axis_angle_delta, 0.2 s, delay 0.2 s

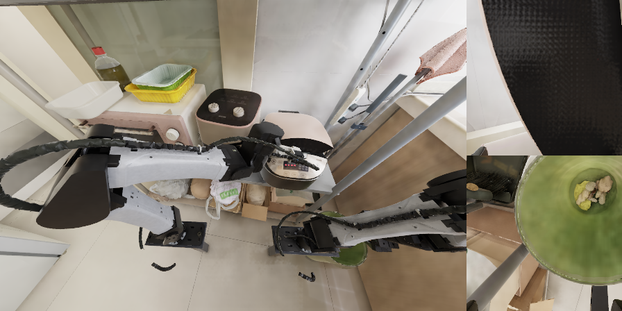R 68 -519 -69, 34 1 -94, -94 3 -34, 93. L 285 -114 233, 85 -44 -28, -24 15 -96, 79. Camera -81 1 557, 64 5 -76, 5 -100 -3

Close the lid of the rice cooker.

right rotation: -0.98 -0.20 -0.01 0.1
left position: -4.0 2.0 1.6; rotation: -0.12 0.68 -0.73 1.2; gripper: 7.9
